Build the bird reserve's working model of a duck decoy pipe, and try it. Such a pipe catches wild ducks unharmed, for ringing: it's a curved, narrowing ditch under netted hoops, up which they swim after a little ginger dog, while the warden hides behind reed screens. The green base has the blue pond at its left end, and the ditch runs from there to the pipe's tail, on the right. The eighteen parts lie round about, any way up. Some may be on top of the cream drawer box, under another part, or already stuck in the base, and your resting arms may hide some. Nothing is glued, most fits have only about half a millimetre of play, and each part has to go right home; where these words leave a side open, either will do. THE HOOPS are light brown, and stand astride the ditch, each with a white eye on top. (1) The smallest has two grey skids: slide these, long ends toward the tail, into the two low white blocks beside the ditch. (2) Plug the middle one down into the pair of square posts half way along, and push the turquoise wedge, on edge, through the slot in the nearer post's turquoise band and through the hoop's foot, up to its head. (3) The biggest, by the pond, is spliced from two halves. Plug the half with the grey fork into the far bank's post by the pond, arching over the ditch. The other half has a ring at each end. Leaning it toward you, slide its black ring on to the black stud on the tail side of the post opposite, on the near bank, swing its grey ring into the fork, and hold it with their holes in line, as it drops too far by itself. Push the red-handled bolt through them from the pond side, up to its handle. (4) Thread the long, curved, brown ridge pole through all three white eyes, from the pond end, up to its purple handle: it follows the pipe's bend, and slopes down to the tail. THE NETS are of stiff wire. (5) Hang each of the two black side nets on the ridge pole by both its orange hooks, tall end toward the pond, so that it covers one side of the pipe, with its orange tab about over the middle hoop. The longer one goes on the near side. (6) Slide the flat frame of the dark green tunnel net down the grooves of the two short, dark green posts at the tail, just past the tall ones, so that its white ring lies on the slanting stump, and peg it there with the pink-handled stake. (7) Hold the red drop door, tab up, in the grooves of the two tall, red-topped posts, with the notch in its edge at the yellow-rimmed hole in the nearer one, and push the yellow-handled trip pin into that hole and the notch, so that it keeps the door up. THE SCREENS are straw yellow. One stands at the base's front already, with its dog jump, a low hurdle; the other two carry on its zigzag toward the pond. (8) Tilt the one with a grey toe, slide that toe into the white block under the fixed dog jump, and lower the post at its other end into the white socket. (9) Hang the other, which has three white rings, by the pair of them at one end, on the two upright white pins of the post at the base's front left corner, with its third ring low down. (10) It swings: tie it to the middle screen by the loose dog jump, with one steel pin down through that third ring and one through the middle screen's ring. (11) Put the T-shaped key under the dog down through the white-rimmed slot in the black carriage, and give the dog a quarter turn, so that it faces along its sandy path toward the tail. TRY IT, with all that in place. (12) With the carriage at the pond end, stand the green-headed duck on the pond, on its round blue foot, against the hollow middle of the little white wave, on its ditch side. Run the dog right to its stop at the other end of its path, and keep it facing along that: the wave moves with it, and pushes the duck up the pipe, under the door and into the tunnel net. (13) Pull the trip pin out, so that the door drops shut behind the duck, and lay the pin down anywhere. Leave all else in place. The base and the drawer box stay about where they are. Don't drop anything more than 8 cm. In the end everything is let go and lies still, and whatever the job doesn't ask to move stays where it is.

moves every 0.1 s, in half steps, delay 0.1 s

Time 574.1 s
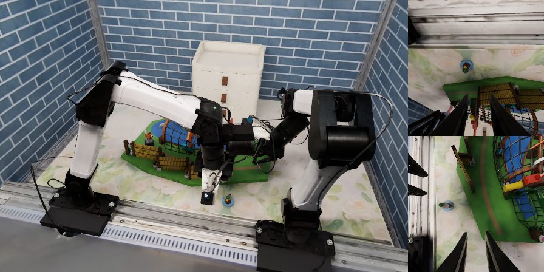C538 R540647412451586513528502596030 L509657393510598519402506520037

R563402551511586496500 L528572497500496511500
R536440537509560500500 L494554504502496512500
R513472525506538502500 L492538503500498509500
R499486517504522502500 L493530501501498507500
